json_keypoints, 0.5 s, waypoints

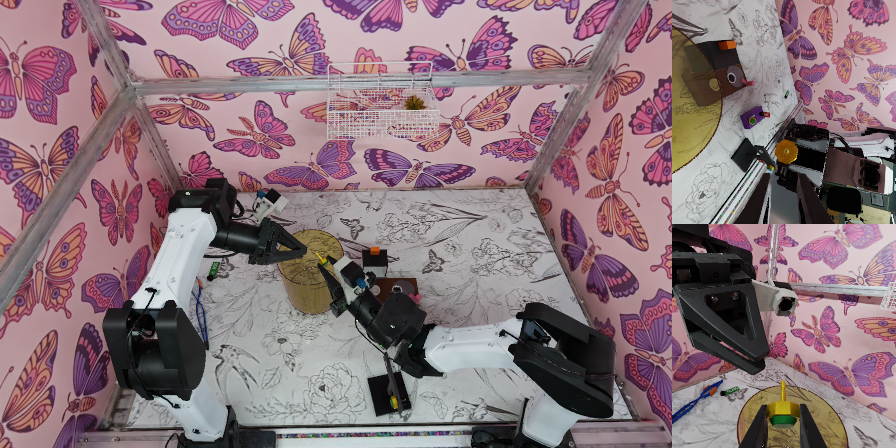R 286 89 270, 75 64 16, 62 -77 13, 21. L 305 144 293, 0 -91 -41, -26 -40 88, 19. Camera -117 66 887, 64 0 -77, -2 -100 -2
{"right": {"points": [195.4, 12.7, 250.9, 273.1, 105.0, 267.0, 298.6, 73.5, 272.4]}, "left": {"points": [305.2, 253.2, 342.4, 300.2, 136.0, 310.4, 310.2, 151.6, 275.8]}}

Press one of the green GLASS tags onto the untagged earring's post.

{"right": {"points": [191.1, -12.6, 240.8, 263.6, 83.6, 252.3, 285.1, 61.9, 256.8]}, "left": {"points": [312.6, 265.0, 337.1, 305.6, 148.1, 300.0, 320.3, 172.9, 256.2]}}
